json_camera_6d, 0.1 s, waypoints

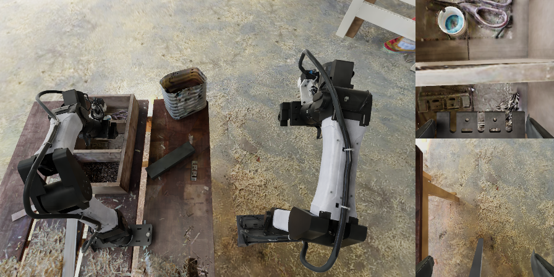R 263 -64 678, -2 0 100, 100 -1 2, 92. L -398 -19 884, 2 17 99, 100 1 -2, 82. Camera 866, 0 -47 -88
{"right": {"position": [0.263, -0.064, 0.678], "rotation": [-0.011, -1.000, -0.004, 1.000, -0.011, 0.022], "gripper": 0.092}, "left": {"position": [-0.398, -0.019, 0.884], "rotation": [0.014, -0.986, 0.169, 1.000, 0.011, -0.018], "gripper": 0.082}}

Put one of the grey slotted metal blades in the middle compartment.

{"right": {"position": [0.263, -0.065, 0.678], "rotation": [-0.011, -1.000, -0.006, 1.000, -0.011, 0.022], "gripper": 0.092}, "left": {"position": [-0.407, -0.010, 0.910], "rotation": [0.007, -0.988, 0.157, 1.000, 0.007, 0.004], "gripper": 0.076}}
